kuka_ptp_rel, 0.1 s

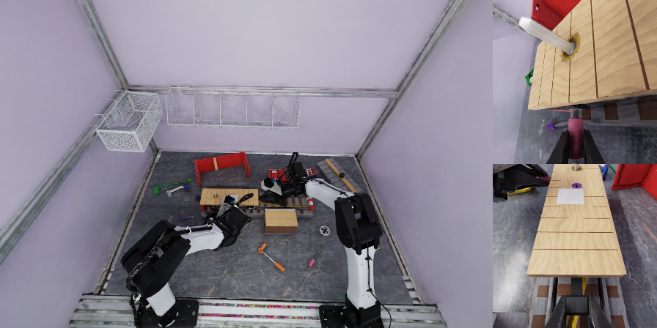R joints 19 127 90 -29 -55 -61, 413 -21 74, -2 85 -53, 100 3 0, 20. L joints -40 100 45 -12 -58 -9, 336 206 66, 70 52 -49, 2 -70 -71, 13. Camera -51 50 859, 64 1 -77, 3 -100 1

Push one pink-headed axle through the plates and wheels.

R: GRIP(0.0)
L: PTP_REL {A1 -0.02, A2 -0.04, A3 -0.03, A4 -0.05, A5 0.00, A6 -0.02}
L: GRIP(0.0)
